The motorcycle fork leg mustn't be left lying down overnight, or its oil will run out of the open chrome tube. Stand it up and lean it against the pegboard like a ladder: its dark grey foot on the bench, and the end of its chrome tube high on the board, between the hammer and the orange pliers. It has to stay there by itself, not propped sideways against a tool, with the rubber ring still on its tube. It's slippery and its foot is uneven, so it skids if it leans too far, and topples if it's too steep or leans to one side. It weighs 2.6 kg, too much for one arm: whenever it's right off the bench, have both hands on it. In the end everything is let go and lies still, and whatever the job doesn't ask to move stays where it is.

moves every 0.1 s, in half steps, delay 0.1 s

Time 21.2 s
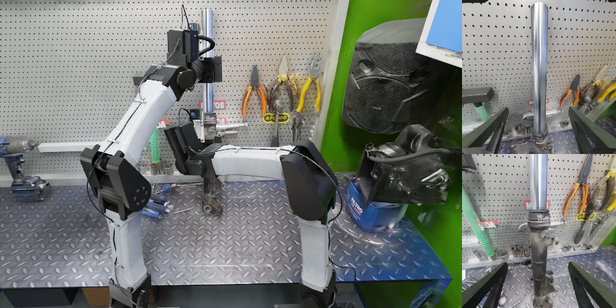C531 R472604444510518598599499490091 L472552462510513599599498490092

hold
hold
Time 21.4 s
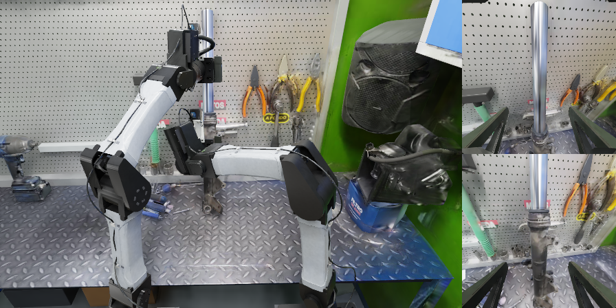C531 R472604444510518598599499490091 L472552462510513599599498490092

done
